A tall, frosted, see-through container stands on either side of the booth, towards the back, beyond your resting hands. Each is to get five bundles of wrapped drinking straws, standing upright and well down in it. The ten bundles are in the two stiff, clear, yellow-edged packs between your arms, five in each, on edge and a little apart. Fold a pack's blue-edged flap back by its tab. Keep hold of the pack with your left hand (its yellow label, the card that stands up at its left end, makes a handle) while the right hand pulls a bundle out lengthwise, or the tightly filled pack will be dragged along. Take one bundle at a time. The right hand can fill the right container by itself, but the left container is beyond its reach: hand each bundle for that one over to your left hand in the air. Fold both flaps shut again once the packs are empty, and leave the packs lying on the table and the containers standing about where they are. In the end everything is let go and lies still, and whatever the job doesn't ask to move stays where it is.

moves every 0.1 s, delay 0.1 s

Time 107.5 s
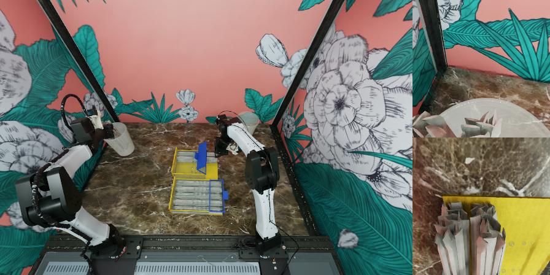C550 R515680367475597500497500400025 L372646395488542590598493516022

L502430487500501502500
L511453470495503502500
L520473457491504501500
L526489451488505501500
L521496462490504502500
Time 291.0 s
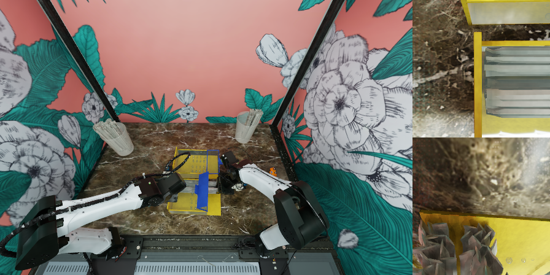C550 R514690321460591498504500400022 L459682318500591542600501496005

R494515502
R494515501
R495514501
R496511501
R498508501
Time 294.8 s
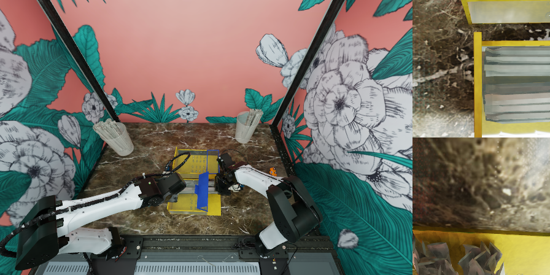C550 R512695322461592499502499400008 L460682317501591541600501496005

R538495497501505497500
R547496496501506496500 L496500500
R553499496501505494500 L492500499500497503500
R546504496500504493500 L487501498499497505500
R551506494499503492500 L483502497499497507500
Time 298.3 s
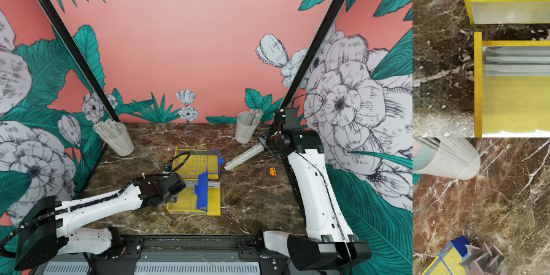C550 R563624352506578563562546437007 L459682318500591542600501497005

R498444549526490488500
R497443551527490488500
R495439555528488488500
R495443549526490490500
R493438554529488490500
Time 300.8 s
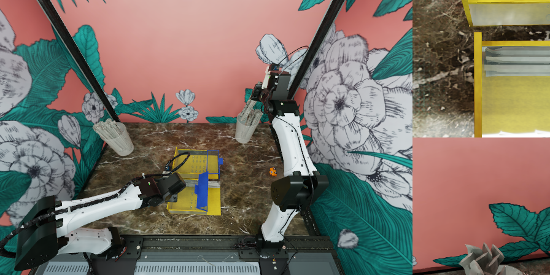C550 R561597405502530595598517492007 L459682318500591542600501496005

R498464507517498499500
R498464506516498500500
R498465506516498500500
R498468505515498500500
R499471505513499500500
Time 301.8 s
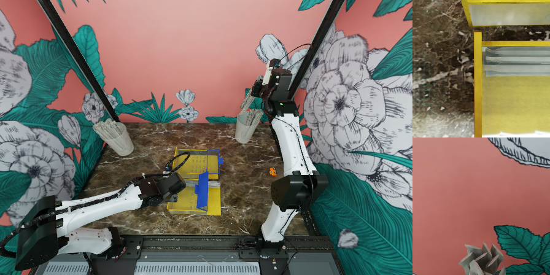C550 R560590407501518598599517496008 L459682318500591542600501496005

R501495498
R501498498
R501498498
R501498498
R501498498
R500498498
R500498498
R500498498
R500498498
R500498498
R500498498
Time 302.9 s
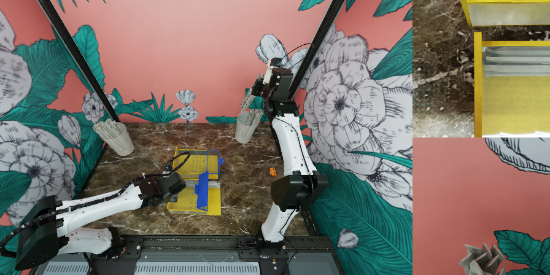C550 R561588407501517599599517497008 L459682318500591542600501496005

R500498499
hold
R500498499
hold
hold
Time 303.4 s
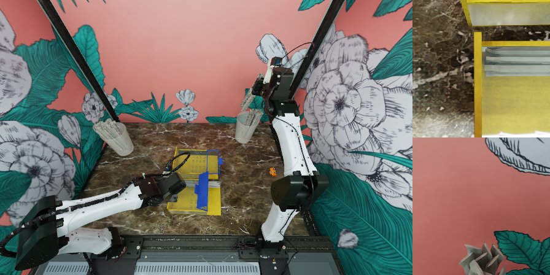C550 R561588407501516599599517497008 L459682318501591542600501496005

hold
R499509505497499500504
R498518510494498499500
R500531516491498497500
R503546523488498496500
R504559527486498496500
R499568525486499494500
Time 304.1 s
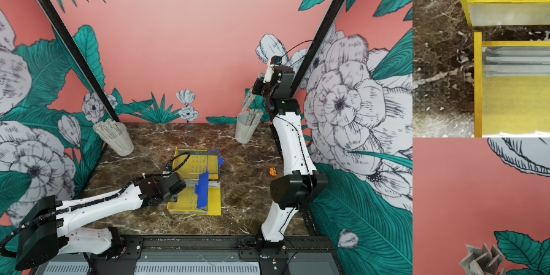C550 R561589409499519598599514498008 L459682318501591542600501496005

R493568520489499493500
R490562515492499493500
R490557514494500492500
R489547513498500492500
R490542513500501492500
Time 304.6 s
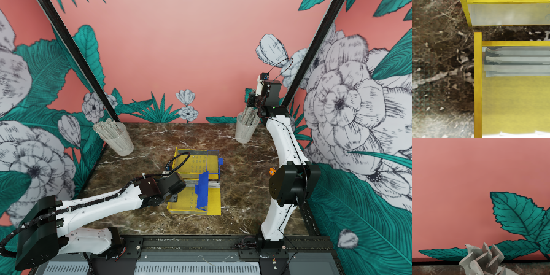C550 R559614413499534594600506498008 L459682318501591542600501496005

R493546513500501492500
R495548513499501493500
R495550513499501494500
R496543512499501495500
R496549511499501496500
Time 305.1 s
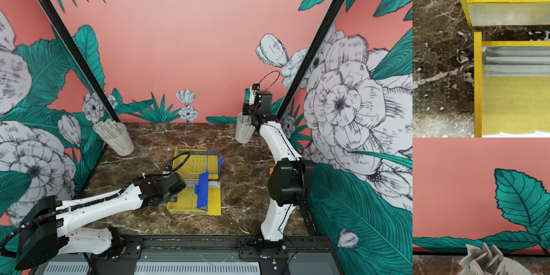C550 R558626415501536593600499499008 L459682318501591542600501496005

R496555510499501497500
R497555509
R497549508
R504536508500502502500
R512526507501503504500
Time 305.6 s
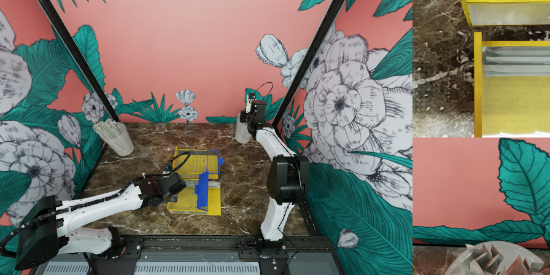C550 R558639416502537593600497499008 L459682318501591542600501496005

R516523506500502506500
R518525505499502508500
R512526504498501507500
R504527503497500505500
R498526503497500503516
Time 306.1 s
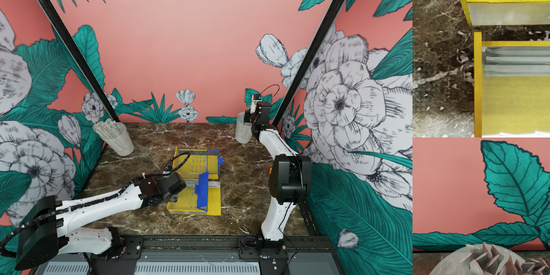C550 R564639416502534594600503497008 L459682318500591542600501496005

R497526503497500502516
R498526503497500502511
R498526503497500502500
R498525503496500502500
R498520502497500501500
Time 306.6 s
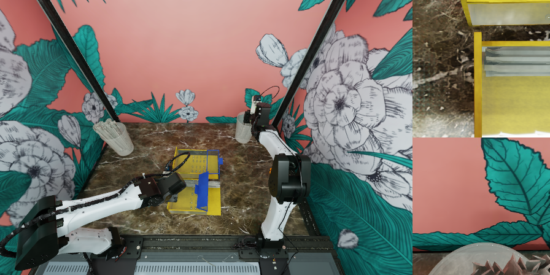C550 R563643417502535594600504497022 L459682318500591542600501496005

R498493501493505505500
R498467500490510509500
R500452495486515512500
R501450486484517514500
R501480465480517513500
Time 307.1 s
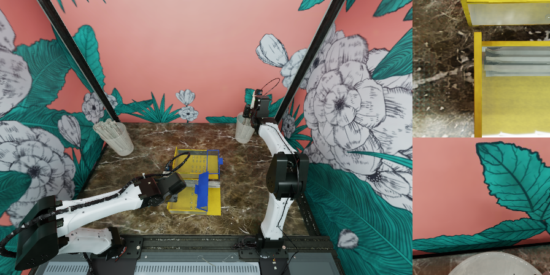C550 R562629419505539592598515488022 L459682318500591542600501496005

R502512451477516512500
R501531441475514510500
R501518450482511507500
R498501452488511507517
R494496453492512507517
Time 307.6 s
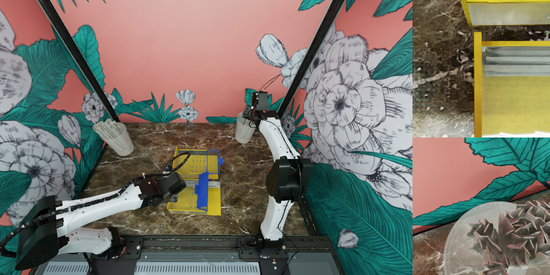C550 R561637407510560579593523470026 L459682318500591542600501496005

R491502450490513508510
R488508449489513508500
R489511451488514508500
R491513450488514508500
R491513449488514508500
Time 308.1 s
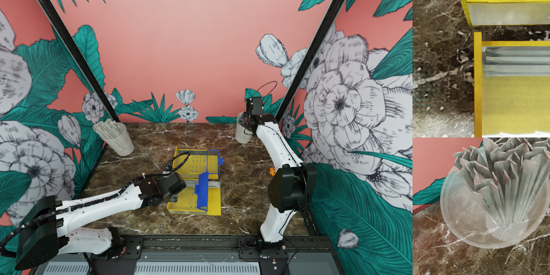C550 R555643393512571570585529456039 L459682318500591542600501496005

R492512448488515508500
R492511449488514508500
R491511450488514508500
R491513449488514509500
R490515449487513509500
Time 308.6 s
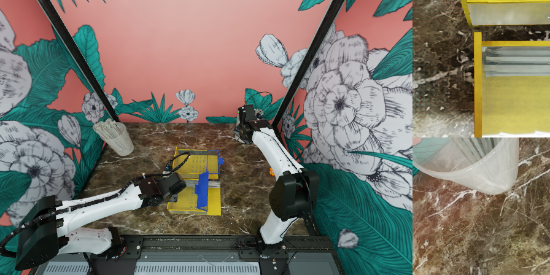C550 R548652377511582556572533438039 L459682318500591542600501496005

R489515448487513509500
R488515448486513509500
R488515447486512509500
R487516447486513510500
R487516446485513510500
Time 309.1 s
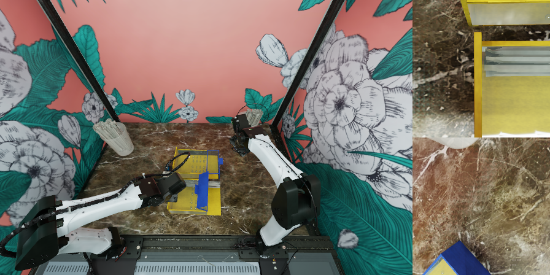C550 R542661363507590543557532424039 L459682318500591542600501496005

R487514450486512509500
R485514451485513510500
R484515450484513511500
R486512455485512509500
R484513455484513510500
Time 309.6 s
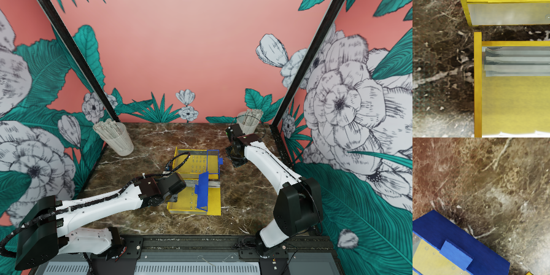C550 R535668351500595531542528414039 L459682318500591542600501496005

R481513455483514511500
R485510459485511508500
R485510462484512508500
R486509467485512508500
R487510468485511508500
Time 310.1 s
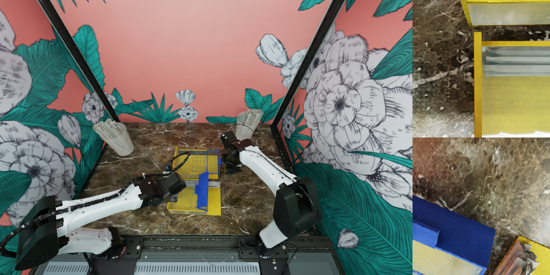C550 R526675341489598518523520405039 L459682318500591542600501496005

R488511469485509507500
R490509473486508505500
R492507476488506504500
R494507477489505502500
R496508477489504501500
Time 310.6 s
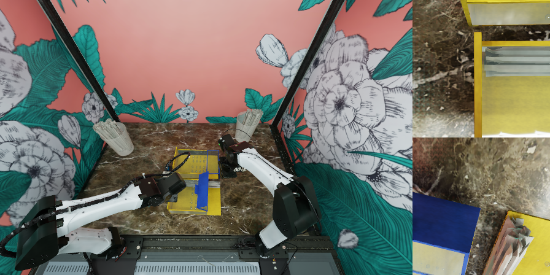C550 R521677337481598511512514402039 L459682318500591542600501496005

R497507478490503501500
R498507478490502500500
R498507478490502500500
R500505480490501499500
R502505481491500498500
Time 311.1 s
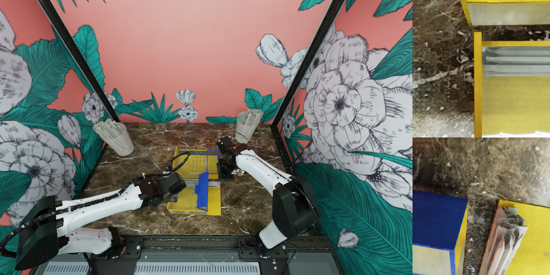C550 R518679334477597508506510401039 L459682318500591542600501496005

R504504483492500498500
R505503484493499497500
R505502483493499497500
R506503483493499497500
R506503483493499497500
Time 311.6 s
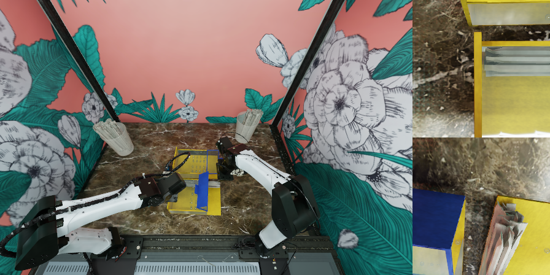C550 R517679334476597507505508400039 L459682318500591542600501496005

R506502485494499497500
R505501489495499497500
R503500493497499498500
R502499497
hold
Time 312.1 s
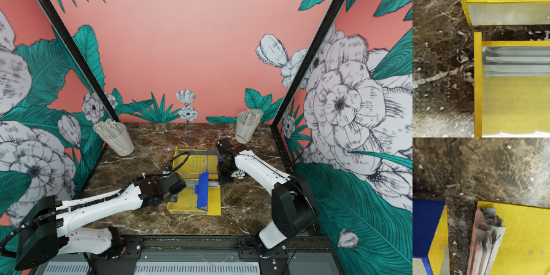C550 R518680330478598501506503400039 L459682318500591542600501496005

R500499502
R499499503
R499499503
R499499503
R499499503
R499499503
R499499503
R500499503
R501499502501503505500
R502500501500505509500
R502502499499506511500
R502503496498507512500
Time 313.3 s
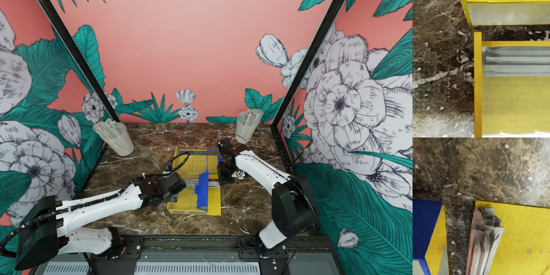C550 R518681330475597500505501400039 L459682318500591542600501496005

R494505495499504509500
R488508495499502506500
R486516497499501504500
R487523497499501503500
R490528497498502502500
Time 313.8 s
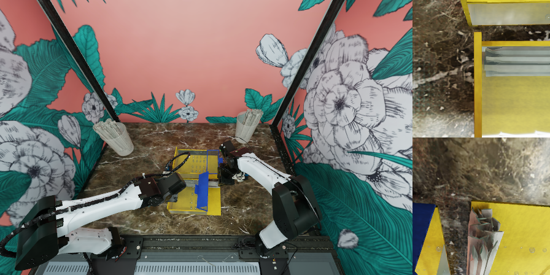C550 R517684329469595500502501400039 L459682318500591542600501496005

R492526497499502502500
R492519500500502502500
R493515500500502502500
R494513500500502502500
R496514498499502502500
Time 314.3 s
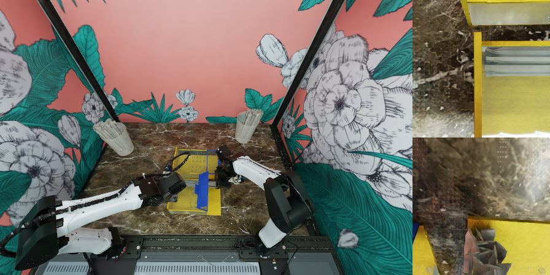C550 R514692329468595500502501400039 L459682318500591542600501496005

R497514496498502501500
R497513496498502501500
R497510496
R499507495
R500506495498502501495
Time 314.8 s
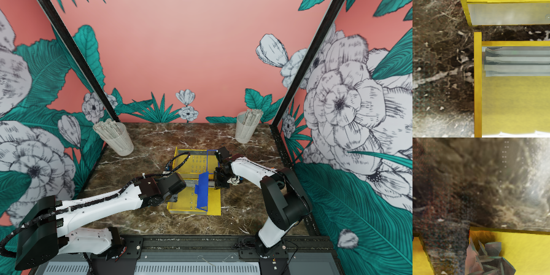C550 R513694330468595500502501400039 L459682318500591542600501496005

R500506495498502501495
R500505494498502501492
R500505494498502501492
R500504495498501501492
R499501498499501501492
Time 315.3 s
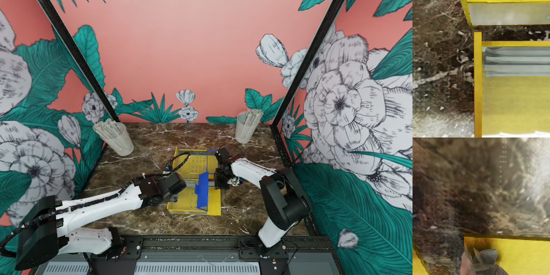C550 R513696329468595500501500400028 L459682318500591542600501496005

R499500500500500501492
R500500500500500500492
R500500499499500500492
R501500498499500500492
R501500497499500500493
